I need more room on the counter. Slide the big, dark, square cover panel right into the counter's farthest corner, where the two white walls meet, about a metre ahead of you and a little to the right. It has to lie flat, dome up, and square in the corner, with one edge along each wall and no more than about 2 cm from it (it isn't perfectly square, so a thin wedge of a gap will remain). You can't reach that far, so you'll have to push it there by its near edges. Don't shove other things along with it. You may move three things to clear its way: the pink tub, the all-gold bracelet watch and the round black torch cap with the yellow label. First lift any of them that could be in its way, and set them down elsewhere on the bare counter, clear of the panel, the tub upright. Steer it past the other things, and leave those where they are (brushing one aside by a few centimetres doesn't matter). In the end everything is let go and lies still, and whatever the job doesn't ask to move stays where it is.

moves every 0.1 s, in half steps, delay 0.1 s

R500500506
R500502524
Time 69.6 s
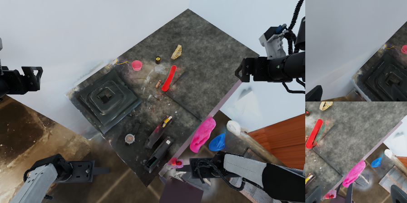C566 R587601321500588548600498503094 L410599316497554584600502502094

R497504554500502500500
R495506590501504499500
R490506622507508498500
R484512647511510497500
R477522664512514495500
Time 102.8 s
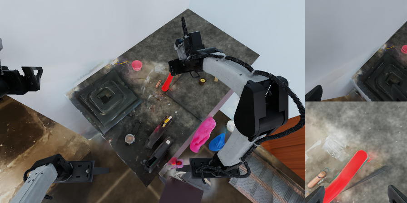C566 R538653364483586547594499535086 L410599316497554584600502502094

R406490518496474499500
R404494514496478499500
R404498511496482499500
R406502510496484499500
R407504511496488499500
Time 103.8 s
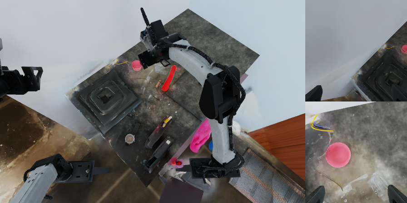C566 R501652372472586543583500556086 L410599316497554584600502502094

R466510499494500495500
R474510499496502496500
R477510501496502496500
R476508500
R476508500
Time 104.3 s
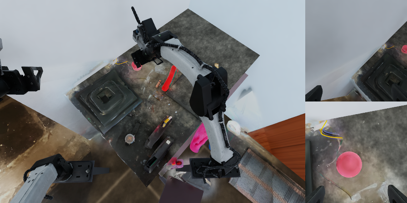C566 R494652374470586541582501558086 L410599316497554584600502502094

R477508496497500495500
R479508497497500495500
R480508498
R484512497
R491512495497502495500
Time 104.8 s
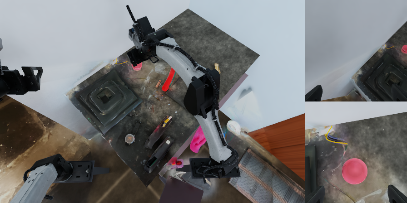C566 R490652375470586540581501559086 L410599316497554584600502502094

R494510495498502496500
R498508496
R497508497
R497508497
R497508497
R497508497
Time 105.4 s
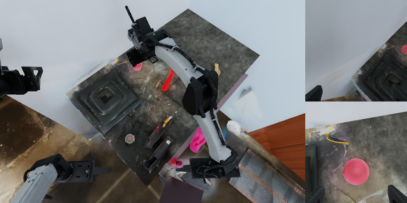C566 R489653374470587540581501559086 L410599316497554584600502502094

R497508497
R499506499
hold
R503496503
R503494503
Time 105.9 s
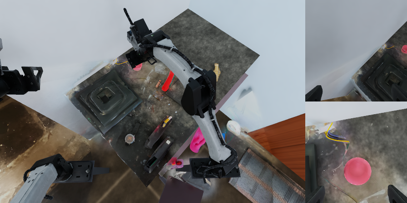C566 R489654374472588539581500558086 L410599316497554584600502502094

R501494501
R501494501
R501494501
R501494501
R501494501
R501494501
R501494501
R500494500
R500496500
R500496500
R500496500
R500496500
R500496500
R496522504
R493542510
R492554512
R490550518
R488552516
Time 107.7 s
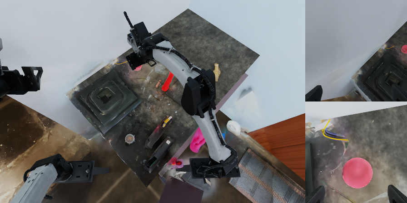C566 R489659374472588539581500558086 L410599316497554584600502502094

R489552515
R492558512
R495562509
R495564506
R496564504496498496500
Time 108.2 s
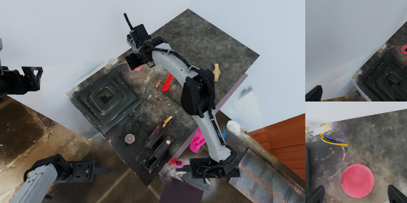C566 R487661376470586541581500558086 L410599316497554584600502502094

R496564504496498496500
R496562504
R496552504
R497544503
R497540503
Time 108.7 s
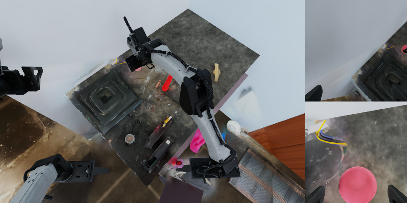C566 R487665376471587541581500558086 L410599316497554584600502502094

R499542501
R499542501
R499542501
R500538500
R501526499
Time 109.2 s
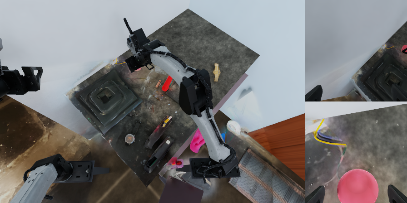C566 R487668377471587540581500558086 L410599316497554584600502502094

R500506500
R499494501
R499492501
R500494500
R500494500
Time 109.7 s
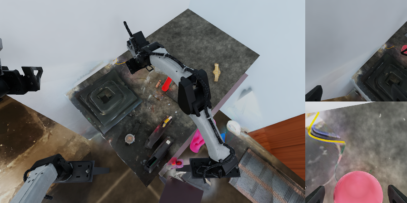C566 R487671377472587539581500559086 L410599316497554584600502502094

R500494500
R500494500
R500494500
R500494500
R500494500
R500494500
R500494500
R500494500
R500496500
R500494500
R500494500
R500494500
R500496500500502500464
R500496500500502500464
R500496500500500500482
R500496500
R500496500
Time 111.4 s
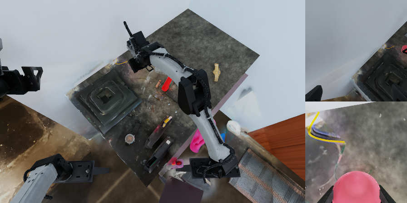C566 R487671377472588539581500559055 L410599316497554584600502502094

R500496500
R500496500500500500506
R500496500
R499496501
hold
hold
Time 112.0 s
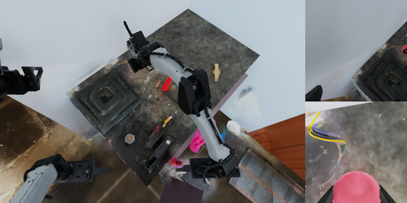C566 R487670376472588539581500559055 L410599316497554584600502502094

hold
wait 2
R500464500
R500426500
R512396492
R533404476
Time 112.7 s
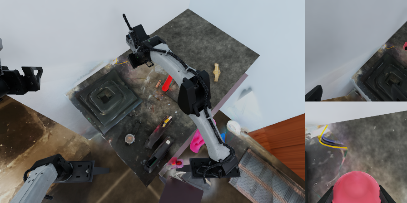C566 R486659378469585543581500559055 L410599316497554584600502502094

R565464448487506491500
R585472441490512493500
R585458447499514499500
R571442472512516508500
R563448484518518510500
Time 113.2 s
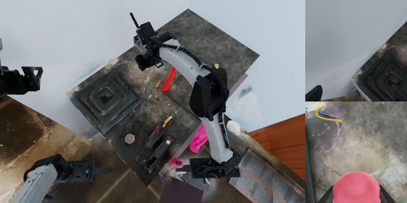C566 R499655366477591534583500556055 L410599316497554584600502502094

R565468478515518508500
R570476476513518506500
R572478476514518505500
R572476476514518505500
R575474476514518505500
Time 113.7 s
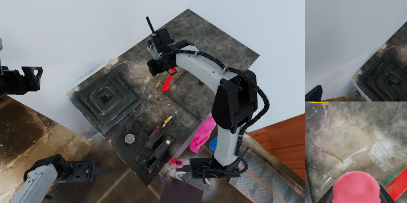C566 R513653358479591537587500549055 L410599316497554584600502502094

R575474473514518505500
R576478472513518504500
R576482469513518504500
R578484467513518504500
R579488466511516502500
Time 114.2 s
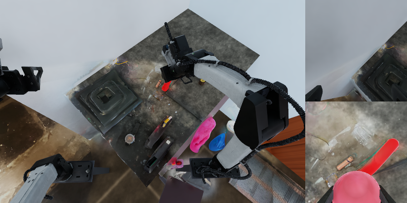C566 R528651349481590540591500542055 L410599316497554584600502502094

R579488466511516502500
R577488465510516501500
R576492463509514502500
R574504462507514501500
R574516462507514501500
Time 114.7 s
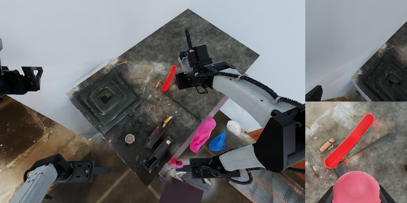C566 R544650341485589544595500532055 L410599316497554584600502502094

R565524464507512501500
R544544478507506501500
R522552493510500501500
R509556502510498501500
R505550507509498502500
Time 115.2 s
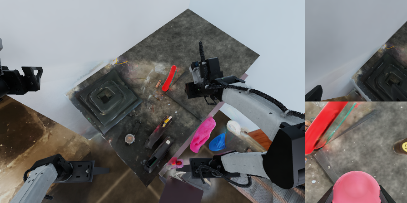C566 R554657334489589544597499525055 L410599316497554584600502502094

R502538510509498502500
R500540508506498503500
R499540504
R499542501
R500540500
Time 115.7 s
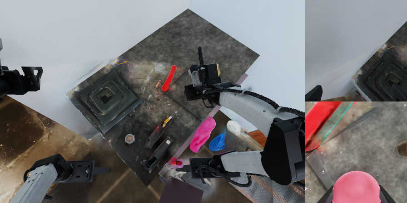C566 R555663335489588547597499525055 L410599316497554584600502502094

R499538499
R499536499
R500536497
R498534496
R500528494
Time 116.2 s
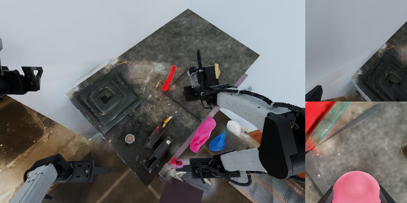C566 R555666336489587548597499525055 L410599316497554584600502502094

R500524494
R501522493
R501522490
R501522490
R501522490
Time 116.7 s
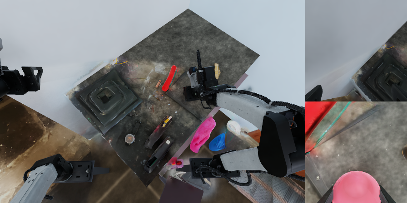C566 R555667337489587548597499525055 L410599316497554584600502502094

R500518492
R500510497
hold
hold
hold
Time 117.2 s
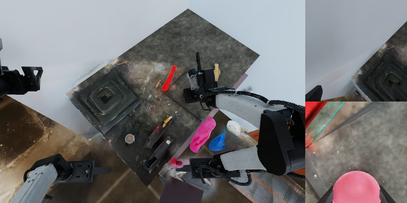C566 R555670336488587548597500526055 L410599316497554584600502502094

hold
R501502496
hold
hold
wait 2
R500500500500500500540
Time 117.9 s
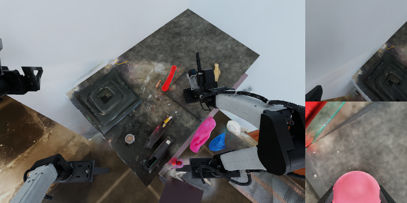C566 R555670335488587548597500526055 L410599316497554584600502502094

R500500500500500500540
R500500500500500500521
hold
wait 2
R501462496
R501424490
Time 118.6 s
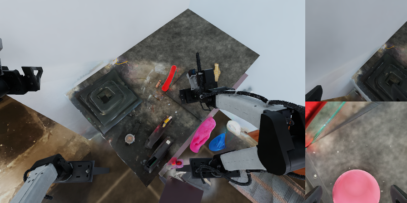C566 R555670335488587548597500526094 L410599316497554584600502502094

R475402480500498500500
R446386479506494500500
R425418470503488500500
R421458459497488497500
R438480464496492496500
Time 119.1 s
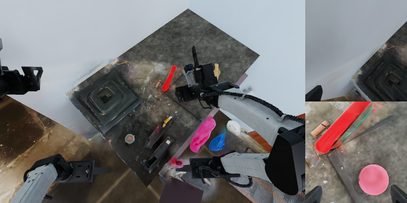C566 R545657331482587547594501534094 L410599316497554584600502502094

R437478471498494496500
R431474478503496497500
R428474484504496496500
R427482483504496496500
R428486481501496496500
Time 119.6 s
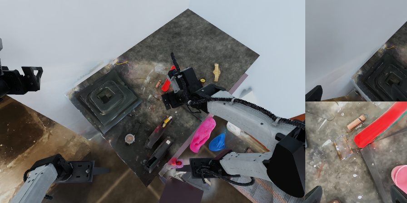C566 R530656324478588542589501545094 L410599316497554584600502502094

R431486481501496496500
R427484483503496497500
R425484481504496496500
R428484481504496496500
R425484481504494496500
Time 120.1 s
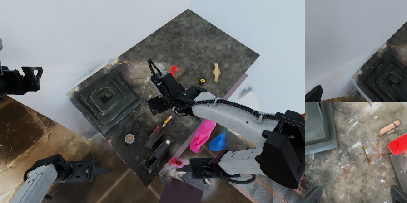C566 R514657318474588539584501554094 L410599316497554584600502502094

R425484481503494497500
R427486483503496497500
R425486479504494496500
R424486477504494496500
R425486479504494496500
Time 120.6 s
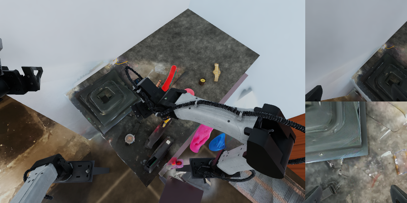C566 R497657312470589536579502562094 L410599316497554584600502502094

R425490479504492496500
R425492479503488494500
R438494482503490494500
R451514489504494496500
R466532493504496496500
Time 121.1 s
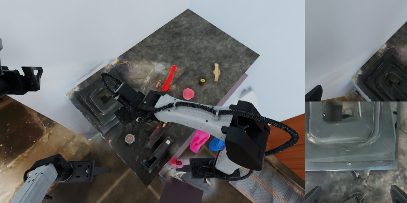C566 R482657307467589532572502569094 L410599316497554584600502502094

R469542496
R465536501
R470516503506500503500
R476510506507500504500
R481510510507502504500
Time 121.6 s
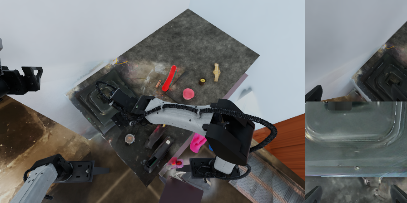C566 R479666305469590530570500571094 L410599316497554584600502502094

R485516508506500503500
R490522505
R495524503
R496524502
R496524502
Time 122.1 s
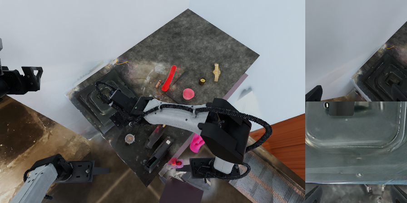C566 R477668306467589531570501571094 L410599316497554584600502502094

R496522502
R497516503
R499510501
R499508501
R500508500
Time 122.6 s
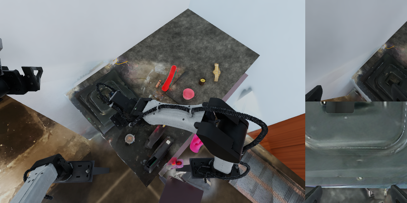C566 R476670306467589531570501571094 L410599316497554584600502502094

R500508500
R500508500
R500506500
hold
hold
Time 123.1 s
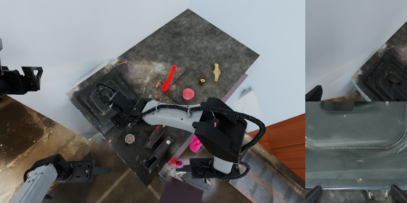C566 R476671306467589531570501571094 L410599316497554584600502502094

hold
hold
hold
hold
R496500504
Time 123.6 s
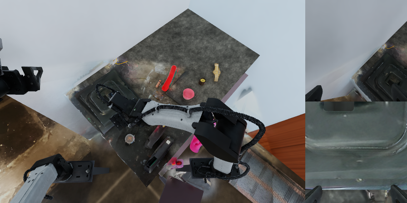C566 R476671307468589532570499571094 L410599316497554584600502502094

R491500508
R488500511
R482494514
R477484520502498504500
R477482520
R479484521
